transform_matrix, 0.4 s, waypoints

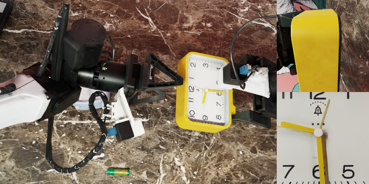R 355 -146 128, -13 63 -77, 98 18 -2, 87. L 331 -15 158, 14 -95 -27, -6 27 -96, 88. Camera 124 -13 754, 30 8 -95, 25 -97 0
right matrix: -0.127 0.984 -0.127 0.355 0.758 0.179 0.628 -0.146 0.640 -0.016 -0.768 0.128; gripper: 0.087
left matrix: -0.988 -0.060 0.142 0.331 -0.153 0.267 -0.952 -0.015 0.019 -0.962 -0.273 0.158; gripper: 0.088

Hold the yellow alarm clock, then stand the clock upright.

right matrix: -0.127 0.984 -0.127 0.355 0.758 0.179 0.627 -0.146 0.640 -0.016 -0.768 0.128; gripper: 0.068
left matrix: -0.984 -0.062 0.165 0.343 -0.176 0.261 -0.949 -0.060 0.016 -0.963 -0.268 0.148
